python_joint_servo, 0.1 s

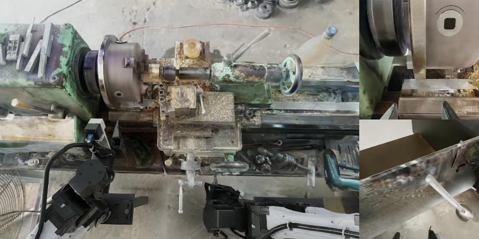R joints 89 82 26 -9 28 -88, 85 -49 927, 47 37 -80, 5 90 44, 22. L joints -38 22 14 -9 -37 -10, 241 252 1103, 97 0 -23, 0 -100 1, 39. Camera 63 45 1709, 31 2 -95, 2 -100 -1
right.servo_j([1.554, 1.435, 0.449, -0.158, 0.488, -1.536])
right.gripper.move(0.022)
left.servo_j([-0.662, 0.385, 0.249, -0.159, -0.637, -0.175])
left.gripper.move(0.039)

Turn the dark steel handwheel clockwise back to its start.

right.servo_j([1.552, 1.345, 0.490, -0.120, 0.523, -1.549])
left.gripper.move(0.040)
